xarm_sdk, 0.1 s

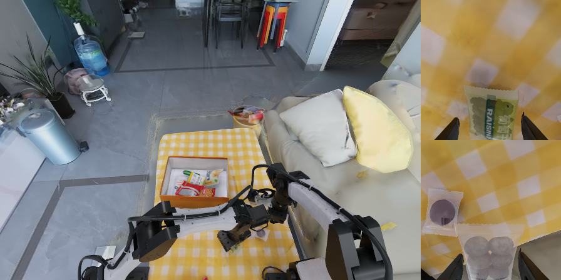R 221 -268 77, 0 0 -100, 93 -37 0, 54. L 135 -103 34, -1 0 -100, 52 -85 -1, 61. Camera -104 -21 859, 68 0 -73, 0 -100 0
right.set_servo_cartesian([220.8, -268.1, 76.8, 179.9, 0.1, 68.0])
right.set_gripper_position(498)
left.set_servo_cartesian([135.4, -103.0, 33.8, -179.7, 0.3, 31.5])
left.set_gripper_position(567)

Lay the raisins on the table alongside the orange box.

right.set_gripper_position(477)
left.set_servo_cartesian([133.6, -102.9, 17.2, -179.6, 0.1, 31.4])
left.set_gripper_position(554)
